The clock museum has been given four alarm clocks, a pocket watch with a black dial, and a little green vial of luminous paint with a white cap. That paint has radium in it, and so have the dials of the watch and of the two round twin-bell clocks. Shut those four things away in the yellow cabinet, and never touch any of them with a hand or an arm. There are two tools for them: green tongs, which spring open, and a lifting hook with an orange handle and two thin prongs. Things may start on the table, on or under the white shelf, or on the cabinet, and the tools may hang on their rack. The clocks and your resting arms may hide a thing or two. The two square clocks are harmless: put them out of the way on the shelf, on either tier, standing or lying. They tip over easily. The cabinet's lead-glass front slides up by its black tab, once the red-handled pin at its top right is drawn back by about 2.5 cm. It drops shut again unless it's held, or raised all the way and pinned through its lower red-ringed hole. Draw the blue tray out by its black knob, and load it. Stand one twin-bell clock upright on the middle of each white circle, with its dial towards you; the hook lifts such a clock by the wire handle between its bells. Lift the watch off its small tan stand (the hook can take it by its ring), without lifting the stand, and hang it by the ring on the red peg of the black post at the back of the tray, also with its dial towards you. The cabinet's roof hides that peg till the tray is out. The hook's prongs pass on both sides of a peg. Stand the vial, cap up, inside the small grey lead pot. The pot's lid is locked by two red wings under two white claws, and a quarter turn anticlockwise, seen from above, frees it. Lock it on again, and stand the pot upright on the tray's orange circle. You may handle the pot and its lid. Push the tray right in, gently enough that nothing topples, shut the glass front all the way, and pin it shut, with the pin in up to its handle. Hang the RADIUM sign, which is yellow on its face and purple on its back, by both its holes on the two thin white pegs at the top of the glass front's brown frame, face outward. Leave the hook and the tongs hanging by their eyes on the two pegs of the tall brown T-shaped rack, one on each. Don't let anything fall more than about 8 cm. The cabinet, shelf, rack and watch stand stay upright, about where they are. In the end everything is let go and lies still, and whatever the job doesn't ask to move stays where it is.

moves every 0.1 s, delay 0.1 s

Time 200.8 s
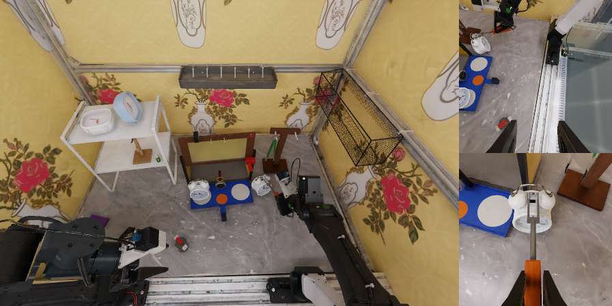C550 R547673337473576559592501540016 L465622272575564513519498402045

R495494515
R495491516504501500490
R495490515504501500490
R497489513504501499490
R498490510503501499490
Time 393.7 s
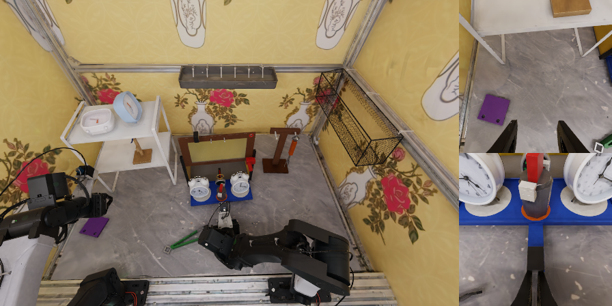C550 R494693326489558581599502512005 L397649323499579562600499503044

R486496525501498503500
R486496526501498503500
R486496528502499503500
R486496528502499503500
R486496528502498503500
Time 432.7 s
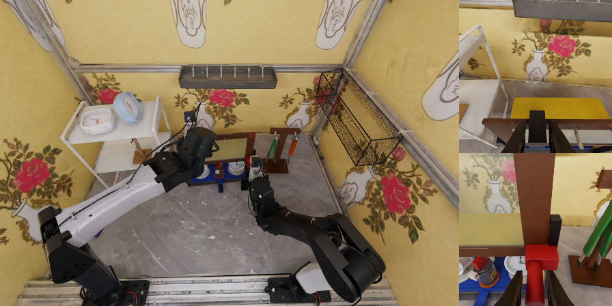C550 R520659366488517598599502512023 L473618367490534594599499511025

R500500500500500500491 L500501501499500501491
R500500500500500500492 L501501501499500500491
R499500500500500499493 L500501500499500500492
R499500500500500500495 L500501500499500500495
R499500500500500500495 L500501500499500500495
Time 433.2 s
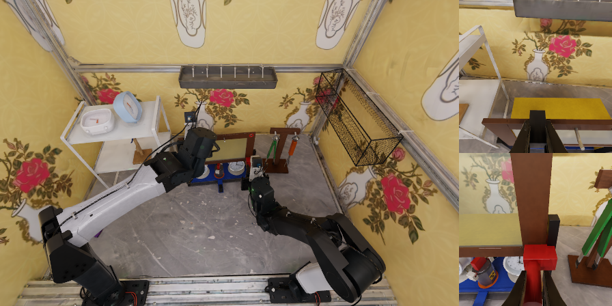C550 R521659366488517598599502511016 L473618367489533594599499512016

R498500500500499500506 L500501500499500500506
hold
hold
hold
R501501493499500499500
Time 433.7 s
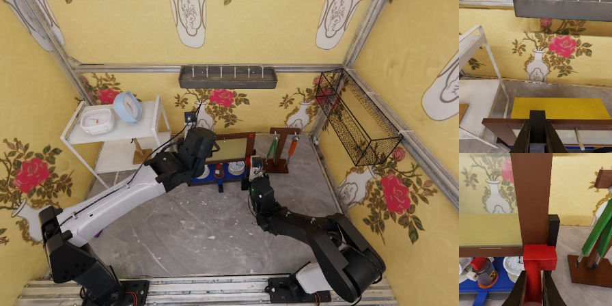C550 R521659366488517598599502511016 L473618367489533594599499512016

R504501487499501499500
R504501482
R505501480499501500500
R504500483
R503500485
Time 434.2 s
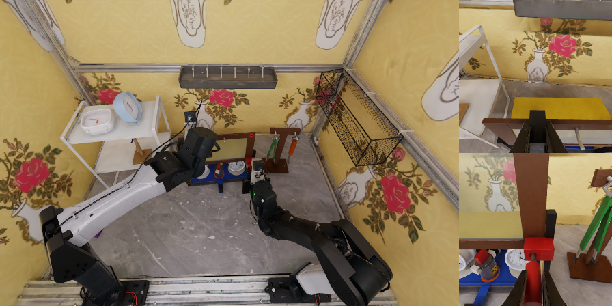C550 R522659362487517598599502513016 L473618367489534593599499512016

R503500489
R502500493 L500496500
R501499498 L500494500
R500499500500501500500 L500494500
L500493500
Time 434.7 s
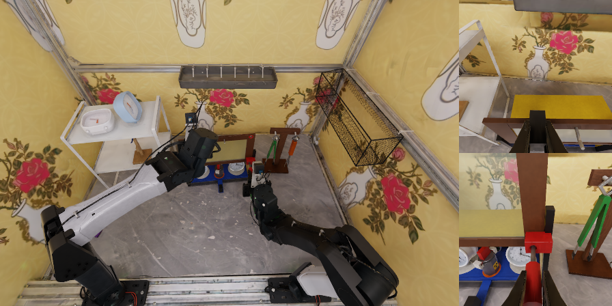C550 R522659359488517598599501512016 L473620367489536593599500512016

L500493500
L500493500
L500493500
L500493500
L500493500
L500494500
L500494500
L500494500
L500494500
L500494500
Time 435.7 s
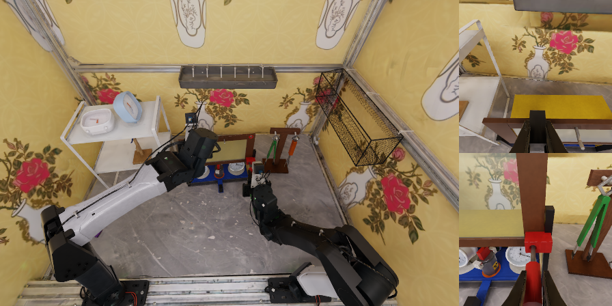C550 R522659359488517598599501512016 L473620367489536593599500512016

L500494500
L500494500
L498495498505500495500
L495496496508499490500
L496510497507499490500
L496519497506498490500
L495524497505497491500
L494527497505497491500
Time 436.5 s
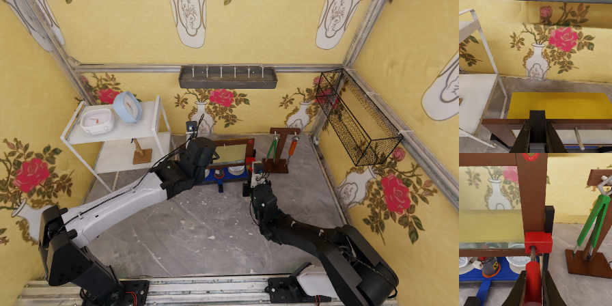C550 R522659359488517598599501512016 L473628367490533594599499511016

L497539497502497494500
L500550497500497497500
L499547496498497498500
L496547496497496499500
L496539496497496499500
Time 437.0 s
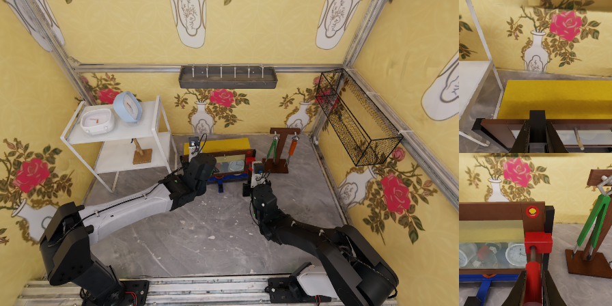C550 R522659359488517598599501512016 L473643367491532594599498510016

L496534496497496499500
L495534494496497500500
L494535493495497502500
L494531493495497502500
L494525493495497502500
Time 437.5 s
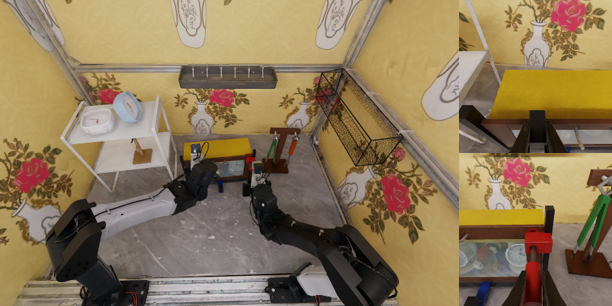C550 R522659359488517598599501512016 L473651367491532594599499510016

L494516495496497500500
L494510497496497499500
L494510497496497499500
L494510497496497499500
L494511496496497499500
L495511496496497499500
L495510496497497500500
L495510496497497500500
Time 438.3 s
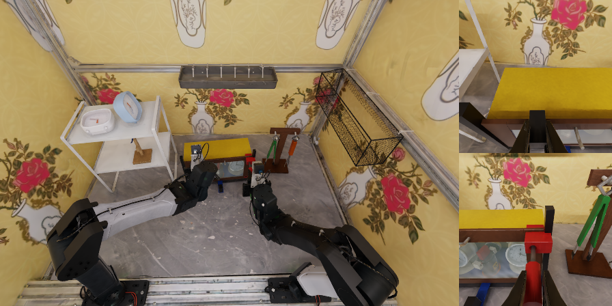C550 R522659359488517598599501512016 L473652367491533594599499510016

L494510497497497500500
L494510497497496500500
L494510497497496500500
L494510496497497500500
L494509497497497500500
L494509497497496500500
L494509497497496500500
R498497505501499501500 L497505498498498500500
R496494510502499502500 L499501499500500500500
R496494513502498501500
R495495515503498500500
R496495515503498500500 L499502499
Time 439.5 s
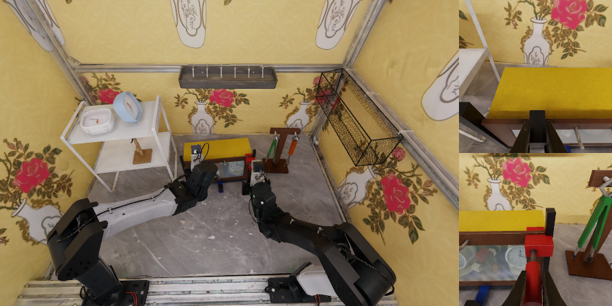C550 R521659361489517598599501511016 L473652367491533594599499510016

R495495515503498501500 L499502499
R496495514503498500500 L499502499
R497496513503498500500 L499502499
R497496509503498500500
R497496506503498500500 L499502499
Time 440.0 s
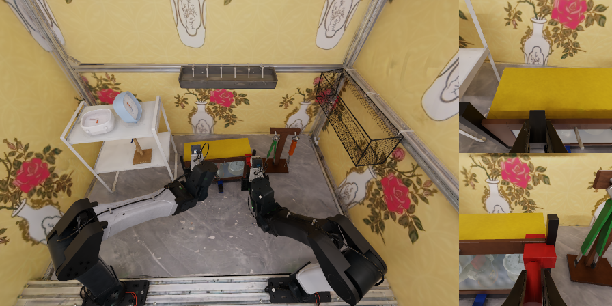C550 R521659365489517598599501511016 L473652367491533594599499510016

R498498503501498500500
R499501502500499501500
R498501502
R499501502
R499501502
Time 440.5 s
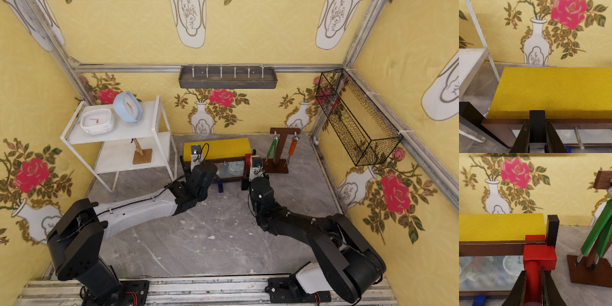C550 R521659366489517598599501511016 L473652367491533594600499510016

R498501502
R498501502
R499501502
R499501502
R499501502
R498501502
R499501502
R499501502
R499501502
R498501502
R498501502500499500531 L499501500499499500530
R499501502500499500531 L499501500499499500530
R499501502500499500519 L499501499499500500519
R499502501 L500501500
R499502501
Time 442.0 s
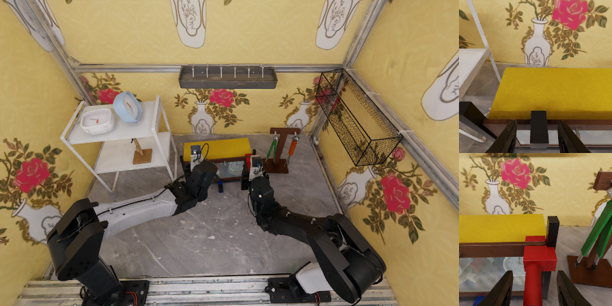C550 R521659366489517598599502511046 L472652367490533594599498511045

R499502501
R503505490498500499500 L492502483497496502500
R507508480497501498500 L483503466495493503500
R507506469497501498500 L477504451493492501500
R507504463498500499500 L474507445492491499500
R503503468 L453519455487486495507
R503505476498499499500 L434533464483481494507
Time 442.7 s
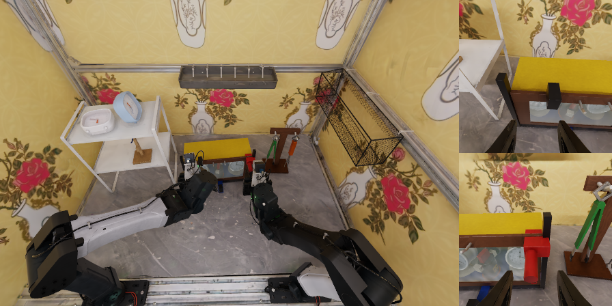C550 R522656358489516598599502511046 L468650353486537592599496516047

R502509486497500498500 L419541469481478493510
R502514491496500498500 L416543469480477492506
R500513496497500498500 L422541467479478491509
R499510498 L426540466479479490506
R499510498 L429540466479479489509
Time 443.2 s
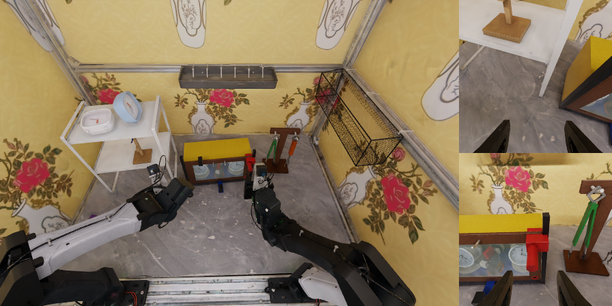C550 R523655355489515598599503511046 L438660343467554577589490544061

R499510498 L429541465479479488506
R499509498 L432540466479482489509
R499509498 L434539466478484489506
R499509498 L436536470480486489509
R499509498 L439533475482486488506
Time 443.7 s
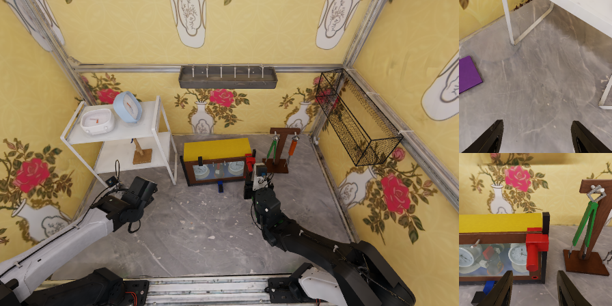C550 R523655355489515598599503511046 L406671333456572553569489572075

R499509498 L439536474481486488509
R499509498 L439540473480485487506
R499508498 L444534477483486488508
R500506498 L450527482486487489505
R501505498 L467518489490493491500
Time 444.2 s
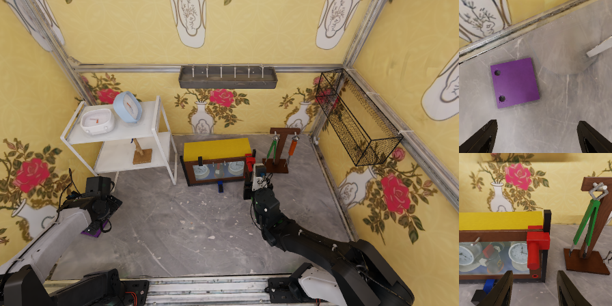C550 R522656355488516598599502511046 L376682322454586523541497591088

R501503499 L479510495494496493500
R501502499 L492504501497500495500
R501502499 L499503503498502496500
R501502499 L501502502498502497500
R501502499 L501501501497501498500
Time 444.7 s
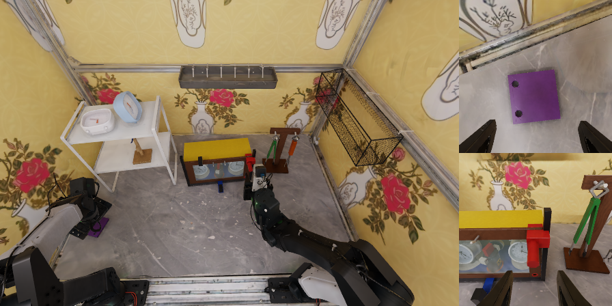C550 R522657354488516598599502511046 L368685319456589516534500594089

R501502499 L501501500497501498500
R501502499 L501501500497501498500
L501501500497501498500
L501502500497501498500
L501501500497501498500
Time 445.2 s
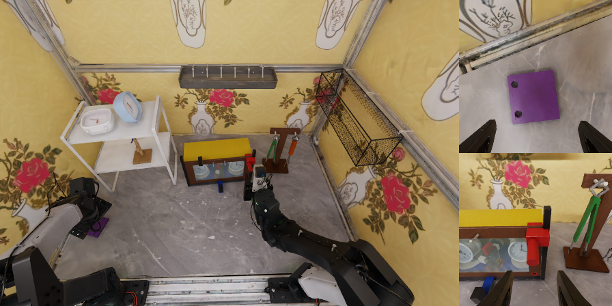C550 R523657354488517598599501511046 L368685320456589516535500594089

L501502500497501498500
L501502500497501498500
L501502500497501498500
L501501500497501498500
L501502500497500498500
L501502499498500498500
L502502498498500498500
L502502498498500498500
L502502498498500498500
L496511498499494499500
L490520498501487501500
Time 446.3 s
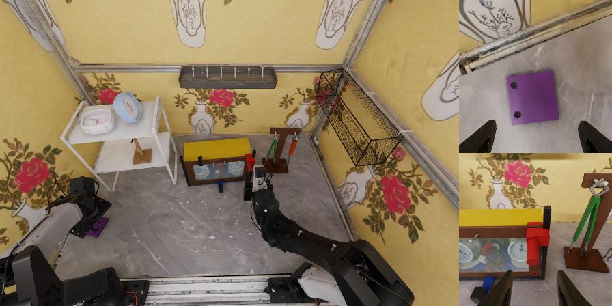C550 R523657354488517598599501511046 L368685320456589516535501594089

L486528498501485501500
L485532496500486501500
L488531496499491500500
L492530497499497498500
L495525496498499498500
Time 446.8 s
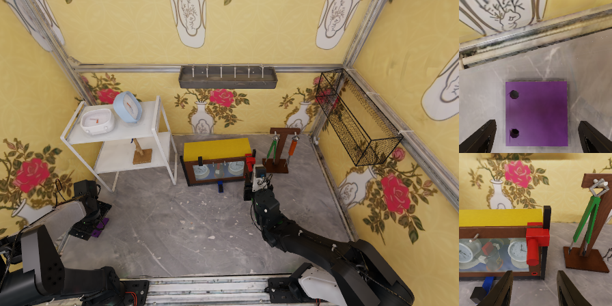C550 R523657354488517598599502511046 L364695320455589509523501597089

L497522494497499498500
L499515495497500498500
L501511495498500498500
L500504498499500499500
L499500501500500500500
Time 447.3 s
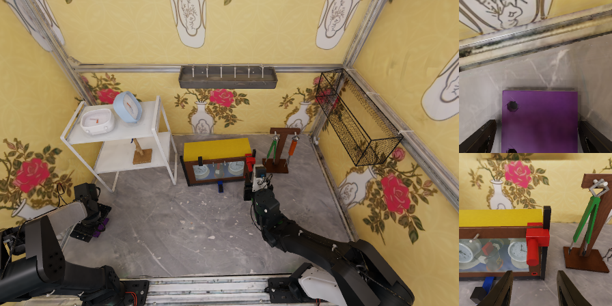C550 R523657354488517598599502511046 L362699320455589508521501598089

hold
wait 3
L500500500499500499495
L500500500499500499495
L500501499499500499490
L501502498499500499490
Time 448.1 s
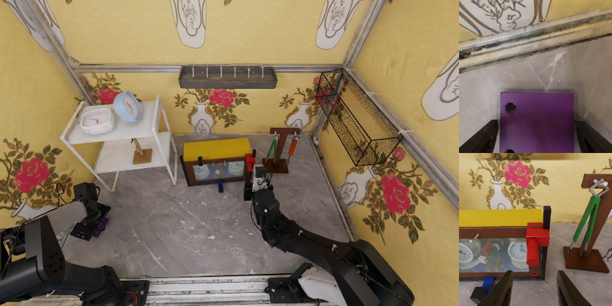C550 R523657354488517598599502511046 L361698320455589509521501598084

L501503497499500499490
L502503497498501499490
L502503497499501499495
L502503497499500499495
L502503497499500499495
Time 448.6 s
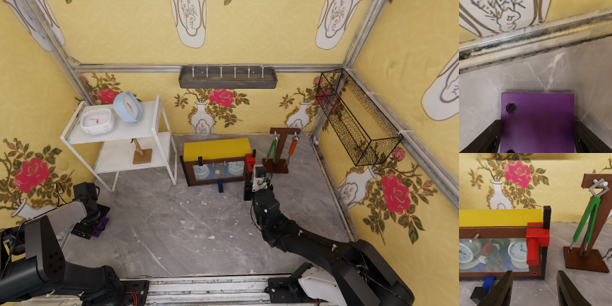C550 R523657354488517598599502511046 L361698320455589509521501598077

L502503497499500499505
L502503497
L502503497
L502503497
L502503497
L501503497
L501503497
L502503497
L502503497
L502503497
L501503497
L501503497
R488517480490482494500 L506490494498500500500
R477534459480464488500 L511477491
R476513440482452489510 L526469498500513499500
R479490433487448492510 L537464508504525499500
R483474427492448495513 L545466523511536501500
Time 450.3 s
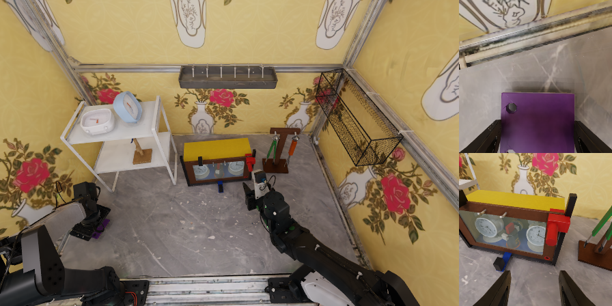C550 R520657344463527589592499538053 L366693319456589511527501596077

R484467425495447495508 L548473530516541504500
R484474433494449495512 L552481527516544504500
R486484439492450494508 L553482528517546505500
R485495446490452494511 L554477529519547505500
R484497450489452496507 L556474529520548506500
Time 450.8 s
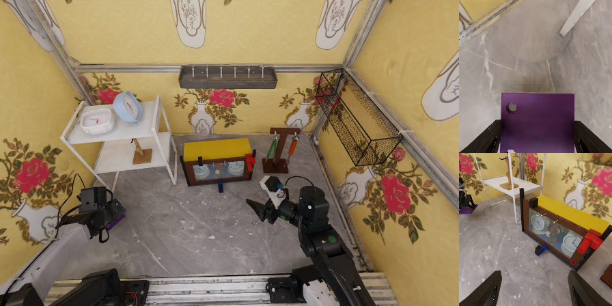C550 R519642324425530559561495579072 L385685326469583546571488570077

R482494456490454498510 L558472528521549506500
R483489460491456500507 L560471527521549506500
R482484470494459501510 L561470526522549506500
R482480478496463503507 L562468524523550506500
R484483485497472504506 L562473522522550505500
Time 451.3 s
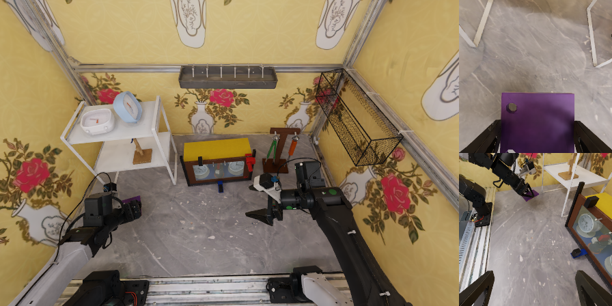C550 R514639316410541512514504599088 L406679332500571571597483517077

R487485486498479504500 L562477519520550505500
R492487485498488504500 L563469521523550505500
R495489488497493504500 L563459522528549505500
R498493491498497503500 L561455518533547504500
R499493495499498502500 L560452514537545503500
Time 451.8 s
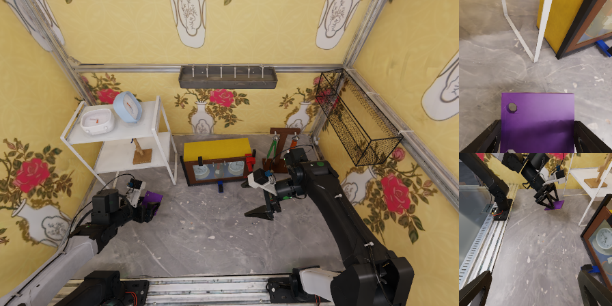C550 R511637315409542494494502600092 L426677336538561570591489460077

R499493496 L559449507542542502500
R499493496498499502500 L557448501545540501500
R499493496497499502500 L555450490548538500500
R499493496497500502500 L552451483549536499500
R499493496497500502500 L551453476550534498500
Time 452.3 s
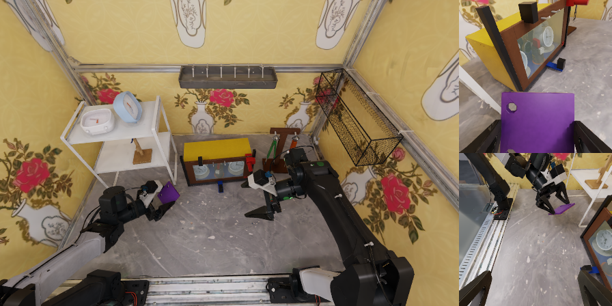C550 R511637315409542494493501600092 L445667336569536563562515423077

R499493496497500502500 L549453473550534497500
R499493496497500502500 L547457471549533497500
R498494497497500502500 L545461470548533496500
R498494497497499502500 L545461471548532496500
R499494497497500502500 L544460472548532496500
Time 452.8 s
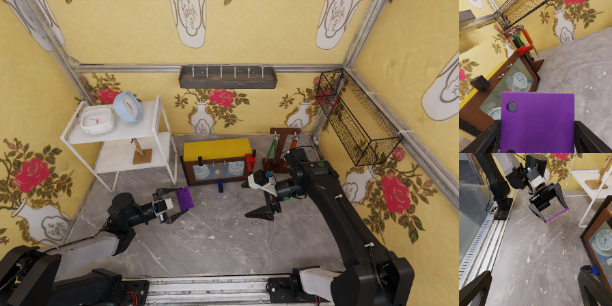C550 R511637315409542494493500600092 L462662328591511541531550419077

R499494497497499502500 L544460473547532495500
R499494497497500502500 L543462474547533495500
R498494497497500502500 L542467473546533495500
R498495497497500502500 L540471471546532495500
R498495497497499502500 L540481472540532497500
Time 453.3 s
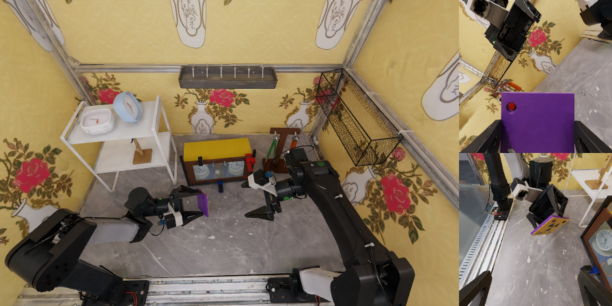C550 R511637315409542494493501600092 L479654320600497504505582443077

R499495497497499502500 L539493474532532500500
R499495497497499502500 L537492477529529500500
R498495498497500502500 L535488480527527498500
R498495498497500502500 L526484484523521496500
R498495498498500502500 L519485487518516496500
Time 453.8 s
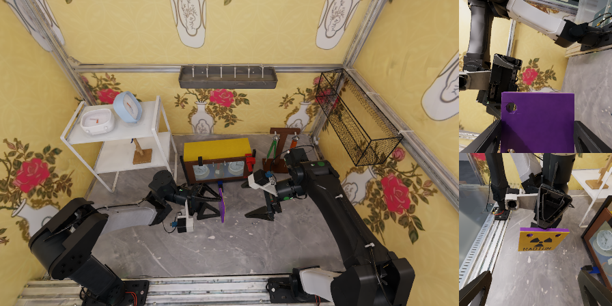C550 R511637314409542493493501600092 L495647313595499468495598483077

R498495498498500502500 L509494491510510498500
R498495498498499502500 L504499493505506499500
R498496498498499502500 L501498497503503499500
R498496498498499502500 L501494500503501498500
R498496498498500502500 L501494500503501498500
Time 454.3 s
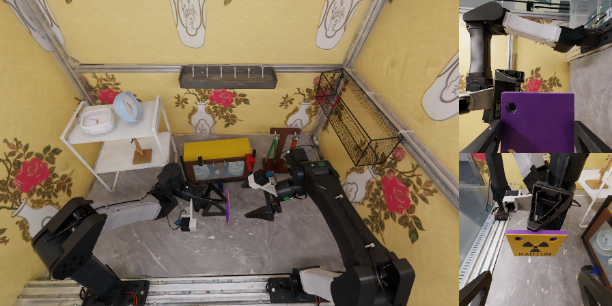C550 R511637314409542493493501600092 L498645312592501460496600495077

R498496498498500502500 L501494500502501498500
R498496498498499502500 L501494499502501498500
R498496498497499502500 L501494499502501498500
R498496498497499502500 L501495499
R498496499498499502500 L501495499
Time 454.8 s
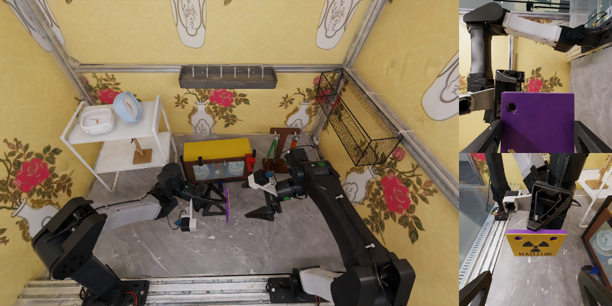C550 R511636314409542494493501600092 L498644312592501460497600496077

R498496499498499502500 L501495498
R498496499498499502500 L501495498
R498496499498499502500 L501496498
R498496499498499502500 L501496498
R498497499497500502500 L501495498
R499498498497500502500 L501496498
R499498498 L501496498
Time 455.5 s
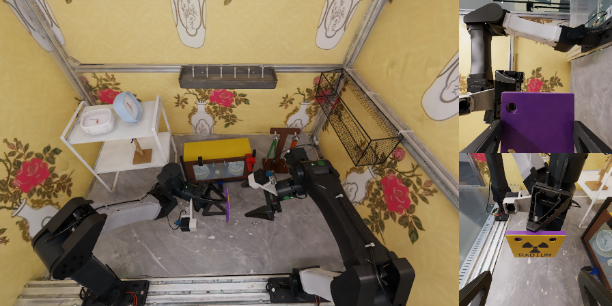C550 R511636315409541493493501600092 L498644312592501460497600496077

R499499498 L501496498
L501496498
L501496498
L501496499
L501497500
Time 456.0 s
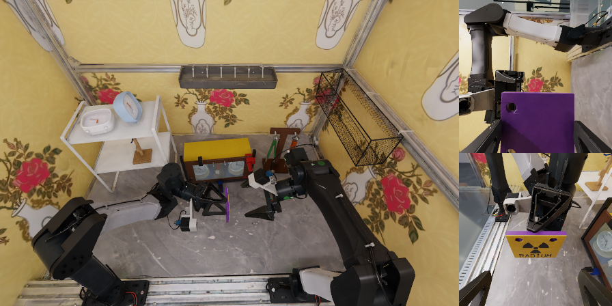C550 R510636314409541493493501600092 L498644312592501460498600496077

L501497500
L501498500
L501498500
L501498500
L501498500
